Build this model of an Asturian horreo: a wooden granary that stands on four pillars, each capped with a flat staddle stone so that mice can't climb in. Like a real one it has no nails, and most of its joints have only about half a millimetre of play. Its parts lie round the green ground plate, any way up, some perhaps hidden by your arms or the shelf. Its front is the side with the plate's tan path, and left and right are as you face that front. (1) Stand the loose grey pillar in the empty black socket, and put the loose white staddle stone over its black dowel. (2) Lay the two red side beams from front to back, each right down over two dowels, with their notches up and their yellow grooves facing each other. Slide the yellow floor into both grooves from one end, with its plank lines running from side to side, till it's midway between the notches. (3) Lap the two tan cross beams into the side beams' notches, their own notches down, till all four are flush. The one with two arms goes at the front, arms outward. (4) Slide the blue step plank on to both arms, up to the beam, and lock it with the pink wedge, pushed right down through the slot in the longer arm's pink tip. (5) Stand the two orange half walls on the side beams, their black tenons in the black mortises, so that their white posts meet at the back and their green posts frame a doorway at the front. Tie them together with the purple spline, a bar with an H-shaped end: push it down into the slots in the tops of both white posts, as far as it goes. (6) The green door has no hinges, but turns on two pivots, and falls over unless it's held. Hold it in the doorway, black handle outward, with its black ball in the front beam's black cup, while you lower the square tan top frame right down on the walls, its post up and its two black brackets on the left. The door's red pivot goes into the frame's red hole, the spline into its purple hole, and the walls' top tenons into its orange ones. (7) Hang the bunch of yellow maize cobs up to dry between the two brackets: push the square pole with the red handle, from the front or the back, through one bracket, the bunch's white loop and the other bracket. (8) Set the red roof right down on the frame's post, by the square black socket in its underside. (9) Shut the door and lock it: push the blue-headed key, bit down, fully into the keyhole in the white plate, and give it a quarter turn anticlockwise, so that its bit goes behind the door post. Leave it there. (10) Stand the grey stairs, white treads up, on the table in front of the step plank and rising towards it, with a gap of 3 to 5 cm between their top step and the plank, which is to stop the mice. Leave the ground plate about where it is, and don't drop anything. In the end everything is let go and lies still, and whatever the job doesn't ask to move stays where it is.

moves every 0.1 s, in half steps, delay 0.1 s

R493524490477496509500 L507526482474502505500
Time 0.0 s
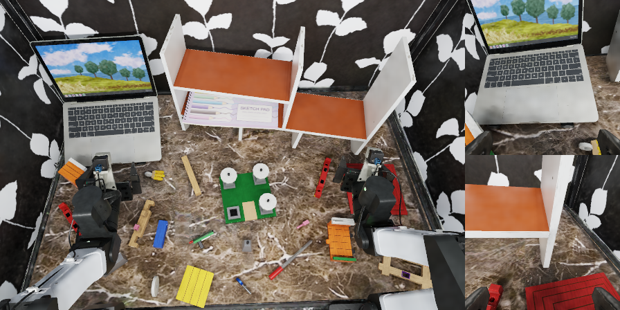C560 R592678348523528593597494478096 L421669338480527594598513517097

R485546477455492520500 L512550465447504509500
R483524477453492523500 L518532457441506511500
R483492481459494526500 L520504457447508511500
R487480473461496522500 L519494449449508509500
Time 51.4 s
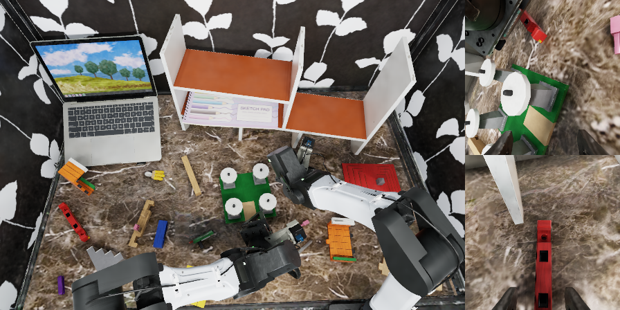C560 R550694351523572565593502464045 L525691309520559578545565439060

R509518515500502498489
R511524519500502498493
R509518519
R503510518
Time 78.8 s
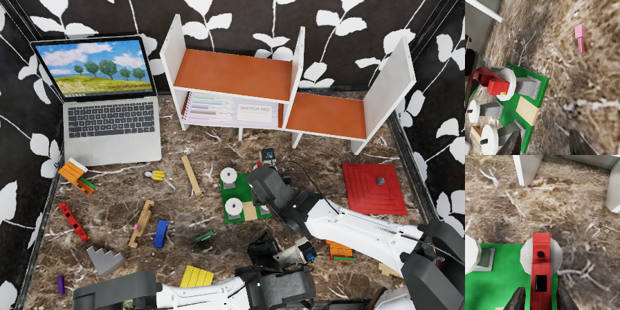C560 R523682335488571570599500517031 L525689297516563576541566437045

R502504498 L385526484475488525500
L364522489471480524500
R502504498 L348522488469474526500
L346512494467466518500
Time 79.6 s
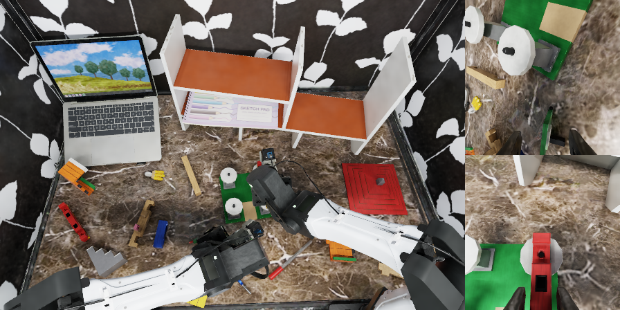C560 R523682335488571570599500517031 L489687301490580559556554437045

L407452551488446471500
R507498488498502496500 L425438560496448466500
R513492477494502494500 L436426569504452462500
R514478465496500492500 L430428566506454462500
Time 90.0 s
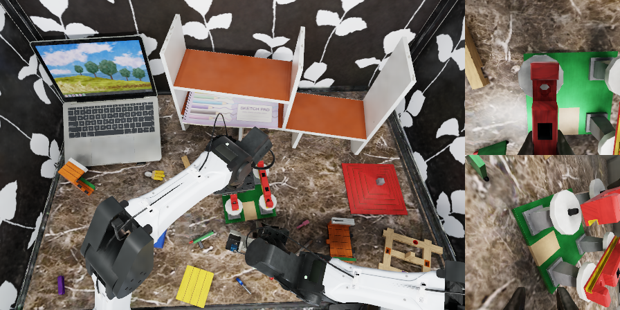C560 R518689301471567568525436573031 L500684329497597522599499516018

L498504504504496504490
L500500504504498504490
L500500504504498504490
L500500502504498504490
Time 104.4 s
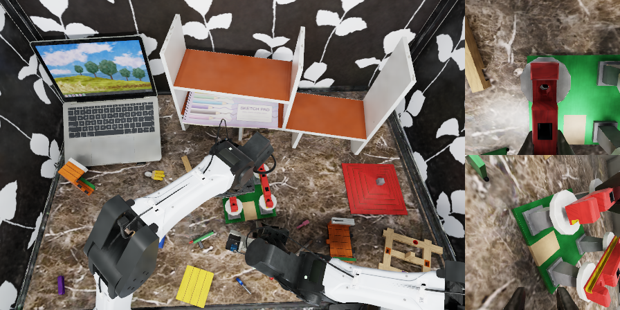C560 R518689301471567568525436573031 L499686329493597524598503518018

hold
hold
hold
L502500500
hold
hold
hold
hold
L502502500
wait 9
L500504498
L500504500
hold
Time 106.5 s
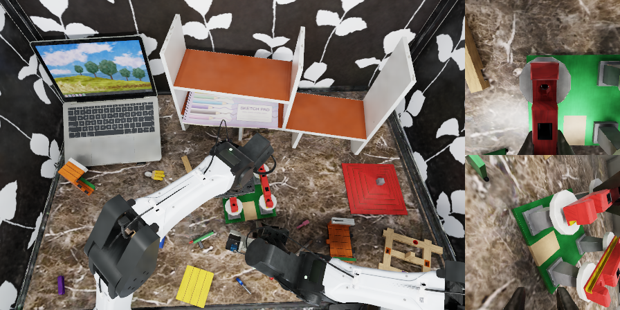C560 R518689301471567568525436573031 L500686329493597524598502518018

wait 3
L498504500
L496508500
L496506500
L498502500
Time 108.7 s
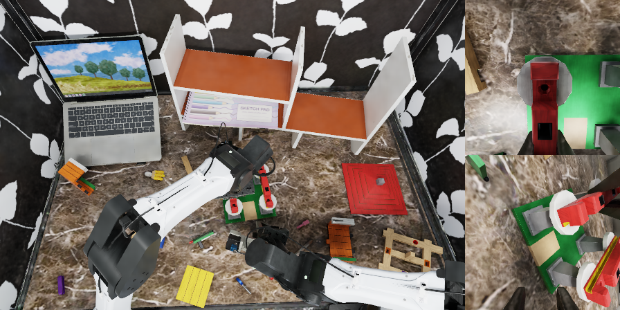C560 R518689301471567568525436573031 L500688329494597525598501518018

L498508498
L498508498
L498506498498500500514
L498504500500500500514
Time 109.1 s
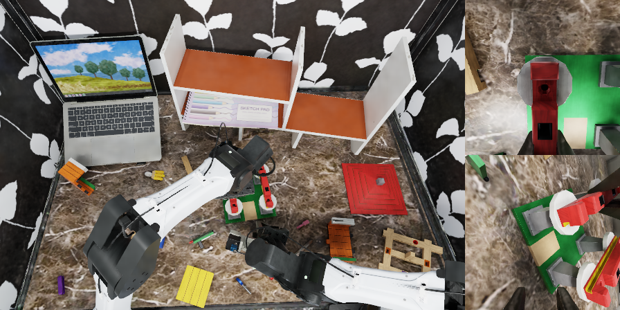C560 R518689301471567568525436573031 L500688329494597525598501518019

L500500500500500500512
L506490504
L506488506
L506488506
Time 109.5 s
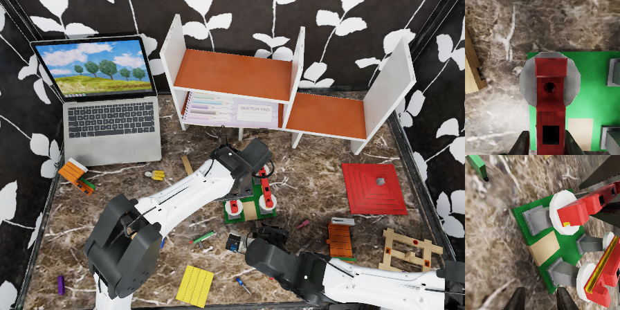C560 R518689301471567568525436573031 L499690329493597524598503518030

L506488506
L504488506
L504488506
L504488506
L506488504
L506488504
L504492504
L500494502
hold
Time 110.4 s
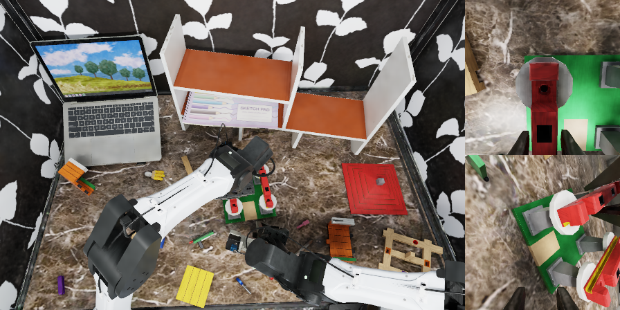C560 R518689301471567568525436573031 L500689330494597525598501518030

hold
R525504481496506496500 L498492496498500502500
R548508463495514490500 L496488492
R567512450493520486500 L495486488
R575506438495518488500 L493486486496498504500
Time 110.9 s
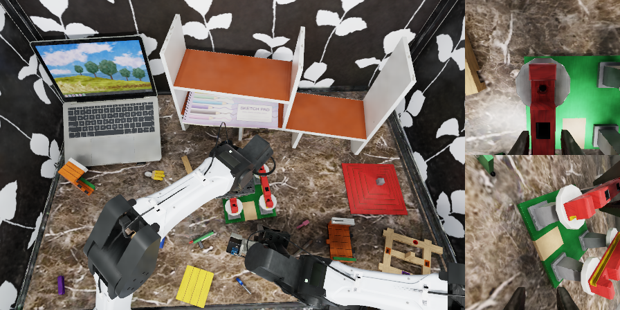C560 R521689297474569568525437574031 L500687330494597525598502518030

R582502432499518490500 L493478486
R584498426500514492500 L495472486
R571498448502514494500 L495478486
R565498451504510498500 L499468482
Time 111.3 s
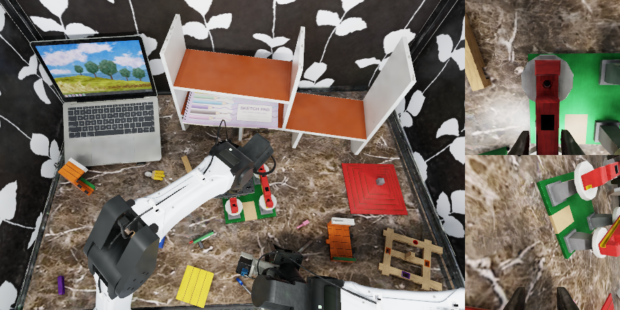C560 R527687284475570567526438574031 L499686329492597523598503518030

R561498449508506500500 L503452478500502498500
R547496444508496502500 L506448462500506496540
R535494454506492504500 L505450446498510494540
R529498480 L498462422494514494540
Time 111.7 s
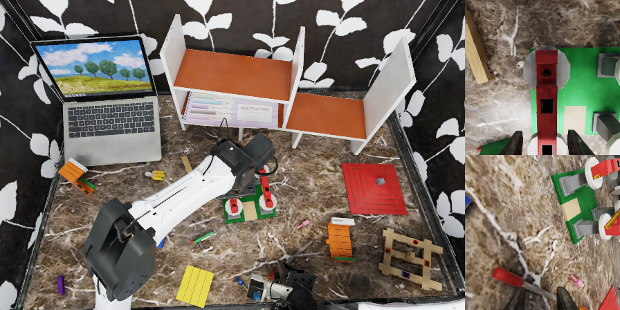C560 R531686274470568566524438575031 L500681326494597524599502516062

R526502497 L489482405488518495534
R526502509506506496500 L480498395486520499522
R524502509506506496500 L478504397484522501510
R522502509506504496500 L484502425488516499500
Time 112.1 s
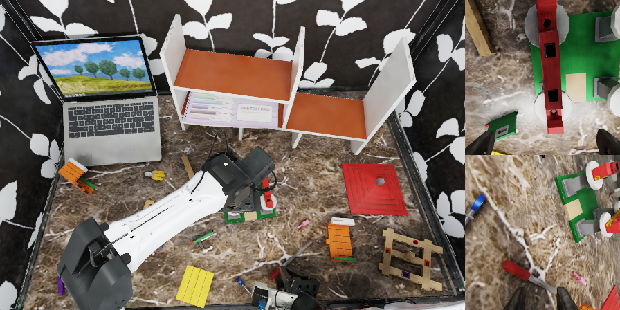C560 R532686273469568567525438575031 L498679312497598519600502507095

R520502507504502496500 L482502427490516499500
R516502507 L476506423490518499500
R508500504 L478508433490516499500
R504500502 L478506431490516497500
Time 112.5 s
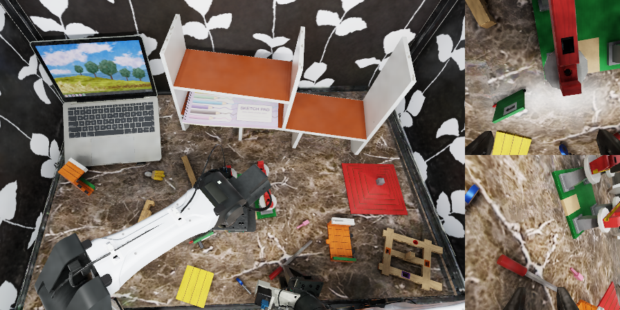C560 R534686274470567568525437573031 L495680301498599514600502500095

L474510426490516497500
L475512435490514499500
L476510433490516499500
L472512430490518499500
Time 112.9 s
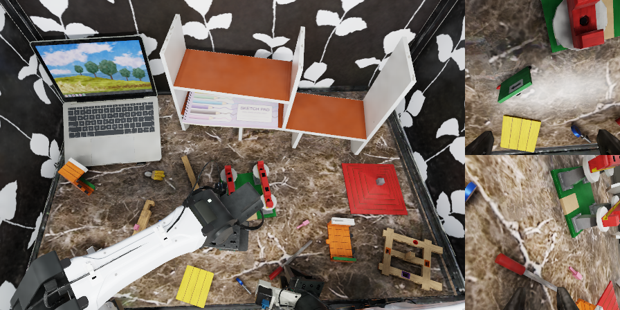C560 R535686274471567568525436573031 L492680293499599511600501494095

L471514438492514500500
L470516434490516499500
L468518434490516499500
L460526426488518501500
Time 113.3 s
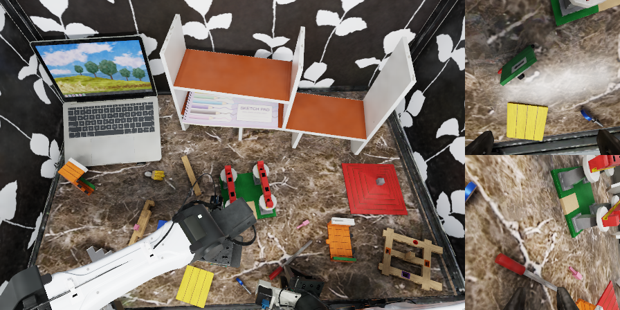C560 R535687274471567568525436573031 L488683283499600506599502486095

L460524428490516499500
L465522438492514500500
L469522444492514498500
L476526457494512498500
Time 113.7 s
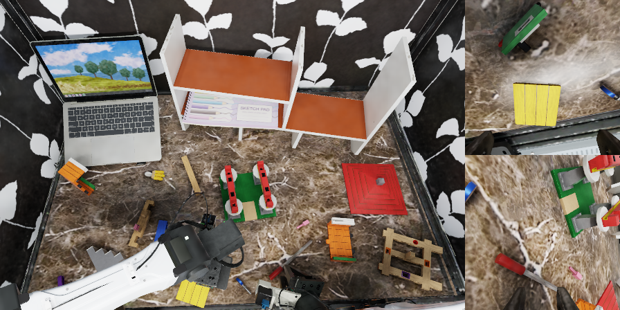C560 R535687274471567568525436573031 L482686274499600503598501479095

L480532465494510498500
L487534475496508498500
L493536482498506498500
L497534486498506498500
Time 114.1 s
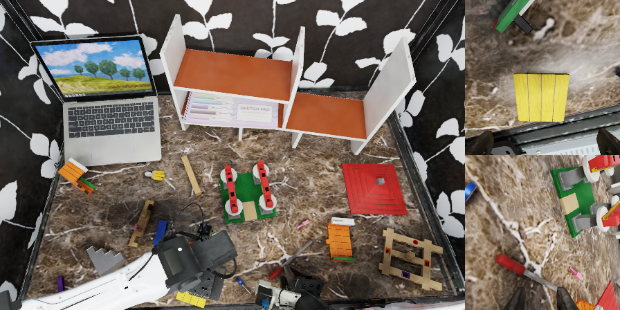C560 R535687274471567568525436573031 L479690270499600501597501476095

L497532490
L496524492
L494524492
L495526490
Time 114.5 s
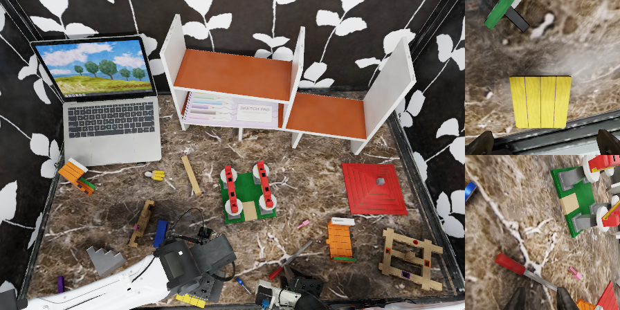C560 R535687274471567568525436573031 L480693270500600501597500475095

L493524490
L489524487
L487524487496502504500
L487522485496502506500
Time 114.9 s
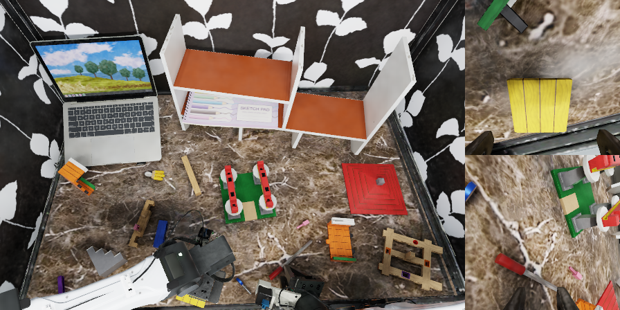C560 R535687274471567568525436573031 L479695269501600501597500475095

L489518487496502504500
L491514489
L489514489
L489512489
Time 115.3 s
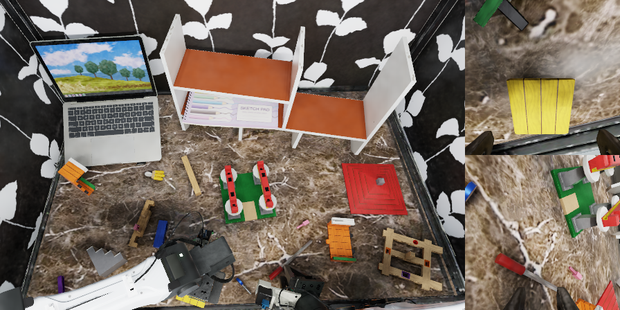C560 R535687274471567568525436573031 L479695269500600501597500475095

L489512489
L491510489
L496506494
hold
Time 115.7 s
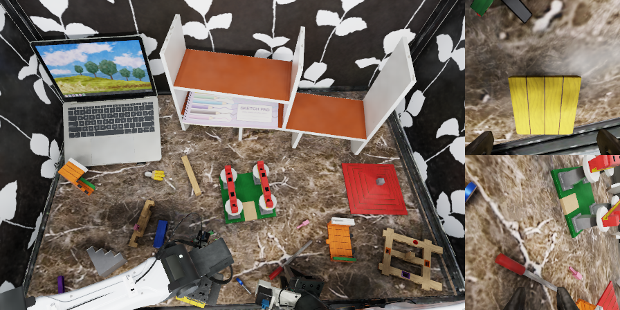C560 R535686274471567568525437573031 L478697268499600499597501475095

hold
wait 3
L500514500500500500496
L500526498
L500532498
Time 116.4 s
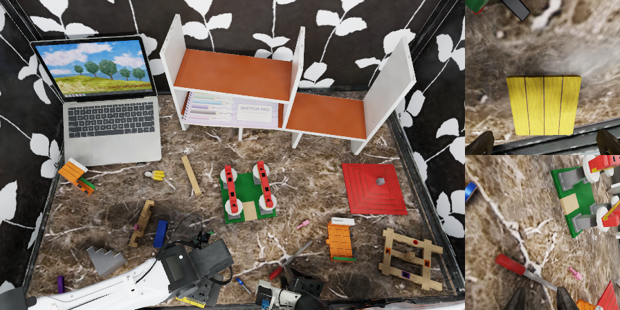C560 R535686274470567568525436573031 L478699268499600499597501474093

L504528500
L508522504
L508516504
L506516504
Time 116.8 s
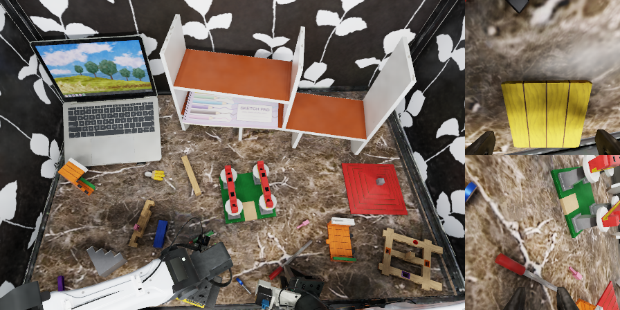C560 R535686274470567568525436573031 L477703267498600499597501474092

L504516502
L504518502
L502516502
L504510502
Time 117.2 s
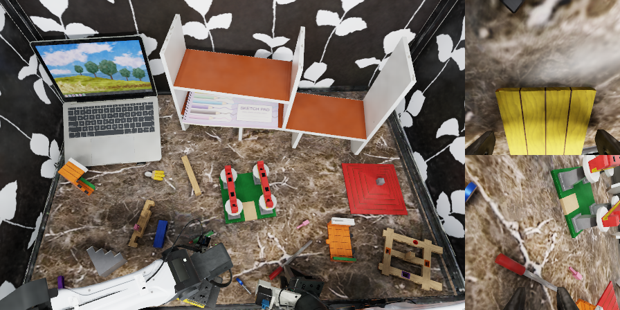C560 R535686274470567568525436573031 L477705267499600499597501474092

L504504502
L502502502
hold
hold
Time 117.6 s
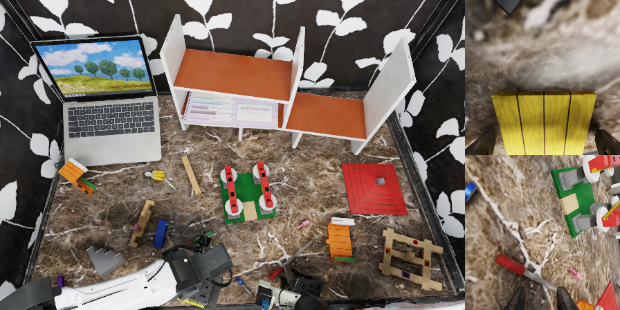C560 R535686274470567568525436573031 L478706268499600500597501474092

L500502500500500502468
L500502500500500502468
L500500502500500500479
L500500502500500500486
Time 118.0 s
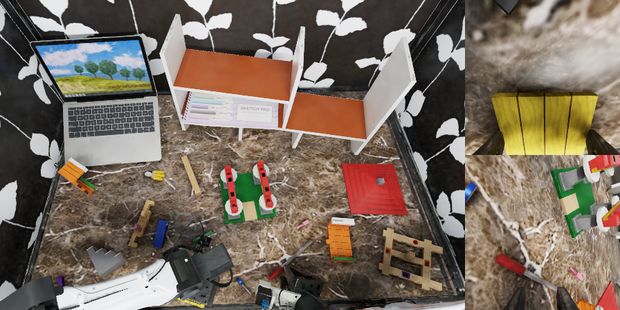C560 R535687274470567568525437573031 L478706268499600499596501474075

L500500502500500500487
L500500502500500500487
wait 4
L485472489496508508490
L467444480491514516490
L500410502489544513490
L538386530490574505490
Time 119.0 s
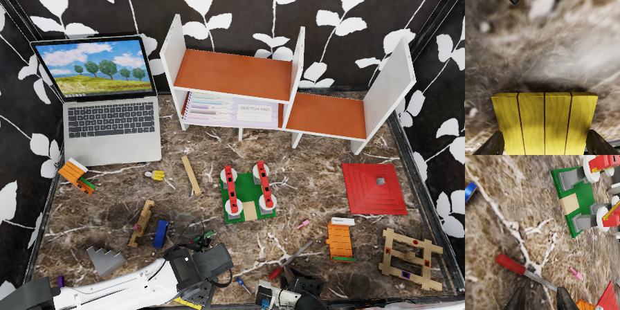C560 R535687274470567568525437573031 L476701267494600497594504467075

L581392562490598499490
L594414577488612501490
L594440585488616505490
L593450589490618503490
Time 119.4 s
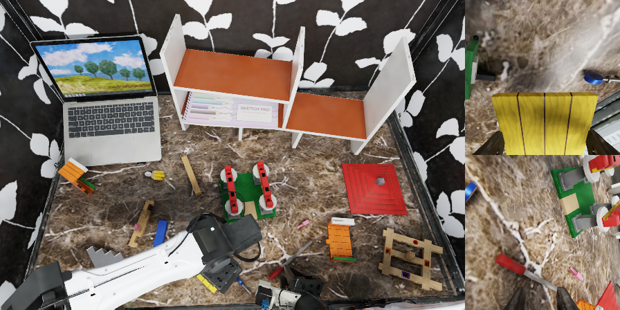C560 R535687274470567568525437573031 L496686281496600497568501426075

L595462595496608500490
L597470601502600496490
L579490588506572494490
L560506575508548492490
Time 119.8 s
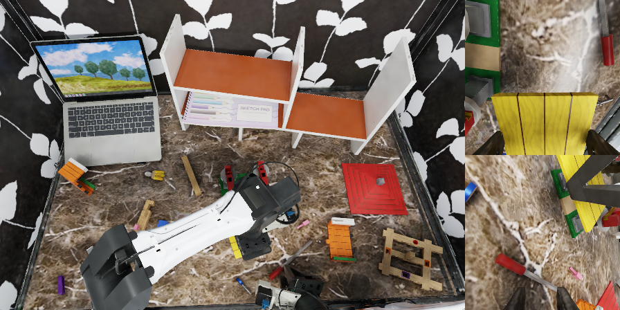C560 R535687274470567568525437573031 L516683298499600500525500403075

L520522545504522498490
L502530528502506500490
L497520518
L497512512
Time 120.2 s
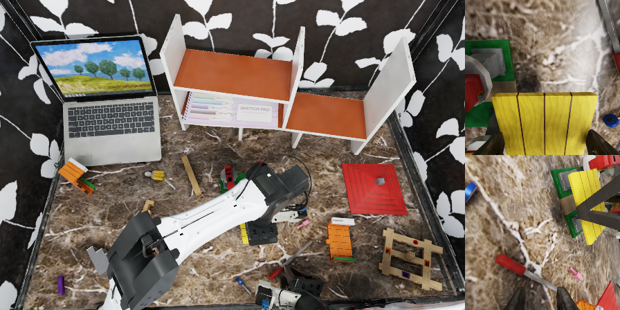C560 R535687274470567568525437573031 L518687302500600500516500401075

L497506510
L498504508
L496504508
L496504508
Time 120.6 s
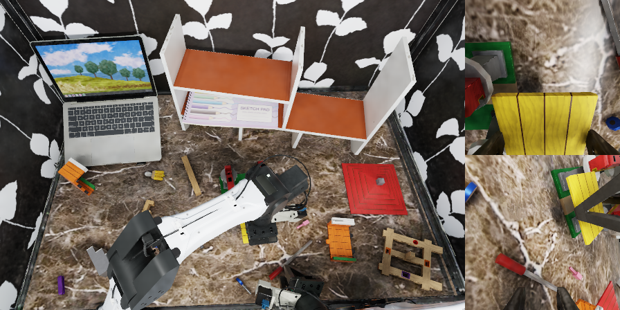C560 R535687274470567568525437573031 L519687303500600500516500401075

L496504506
L496504504
hold
hold
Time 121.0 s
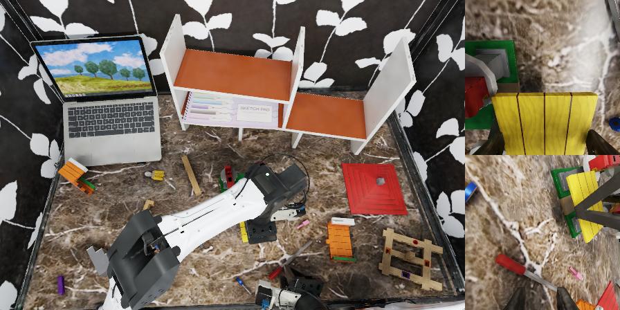C560 R535687274470567568525437573031 L518688304500600501517501401075

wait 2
L498500502
L496500506
L496500506
hold
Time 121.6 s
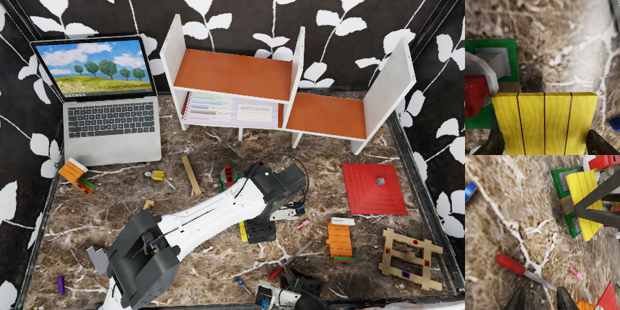C560 R535687274470567568525437573031 L517688304500600501518501402075

hold
hold
hold
hold
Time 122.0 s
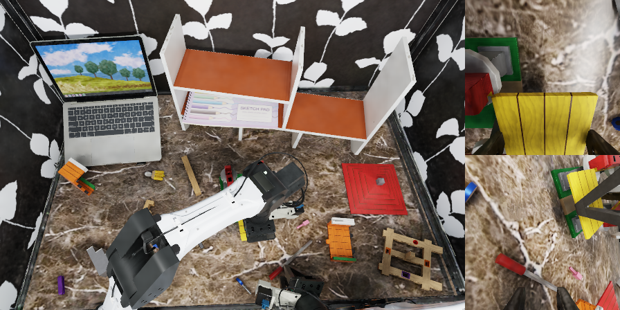C560 R535687274470567568525437573031 L517688304500600501517501402075

L502498500
hold
hold
hold
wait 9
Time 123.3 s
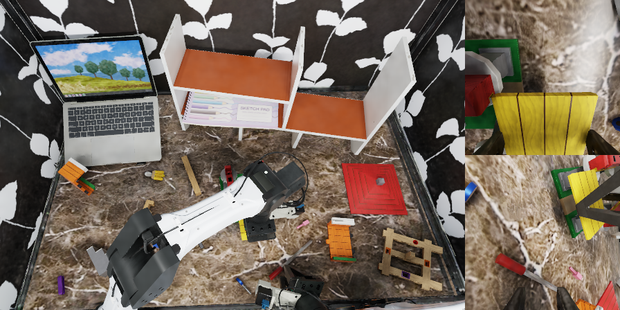C560 R535687274470567568525437573031 L518688305500600501517501401075

hold
L498500500
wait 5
L498500502
hold
hold
hold
hold
L498500504
L498500504
hold
hold
hold
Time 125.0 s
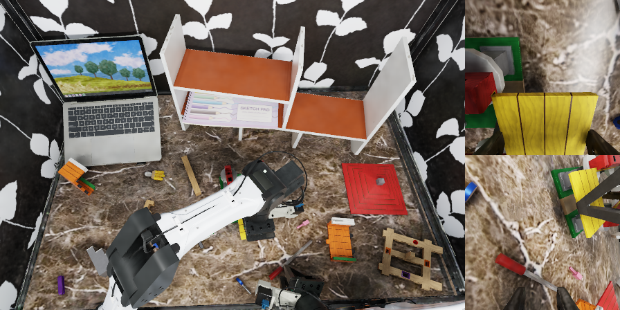C560 R535687274470567568525437573031 L517687305500600501517501401075

hold
L500500502
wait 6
L500502502
hold
hold
hold
hold
hold
L500500504
L502500506
L502500506
hold
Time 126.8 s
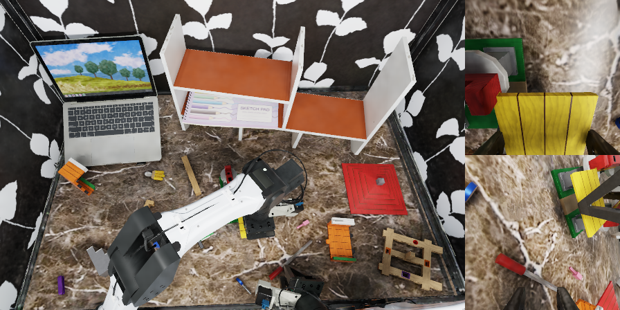C560 R535687274470567568525437573031 L517688306500600501517501401075

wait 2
L500500502
L500498504
L497498522
L492498538
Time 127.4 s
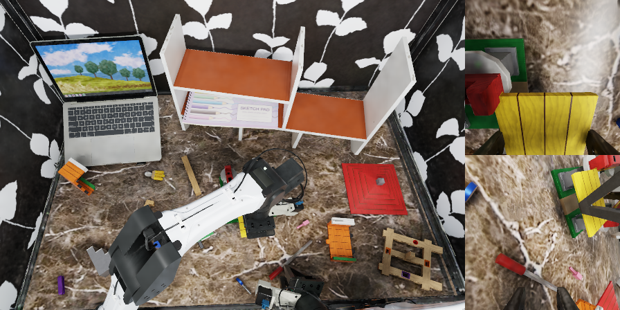C560 R535687274470567568525437573031 L517687307499600501517501401075

L491500550
L489498553
L491498550
L491498548
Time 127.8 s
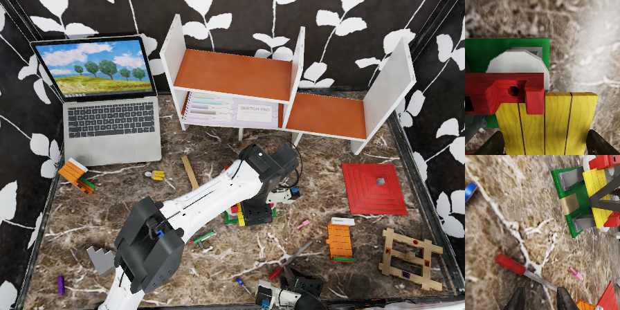C560 R535687274470567568525437573031 L516687316500600501518501402075

L491500548
L492500546
L494498532
L495500526
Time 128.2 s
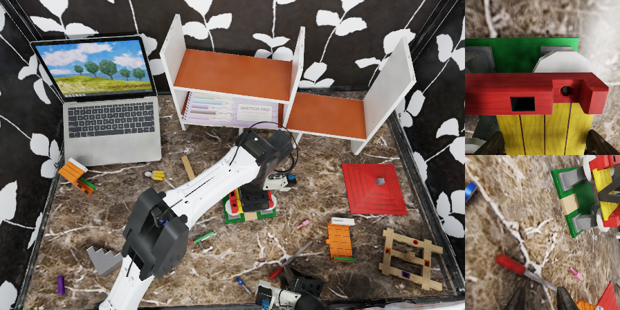C560 R535687274470567568525437573031 L514688324500600501518501402075

L495500520
L495500522
L495500520
L497500516
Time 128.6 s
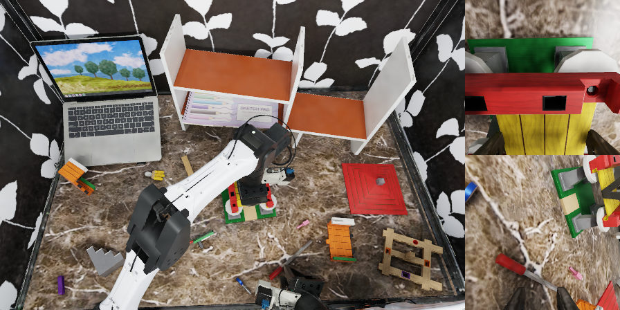C560 R535687274470567568525437573031 L514688328500600501518501402075

L497500512
L497500514
L497500516
L497500512
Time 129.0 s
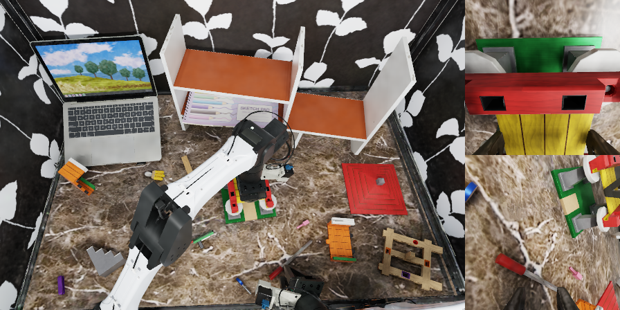C560 R535687274470567568525437573031 L513688330499600501517501402075

L498500506
hold
hold
hold
L502500496
L504500494
L504498494
L504498494
L504500496
L504500496
L504498496
L502498496
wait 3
L500500498500500502514
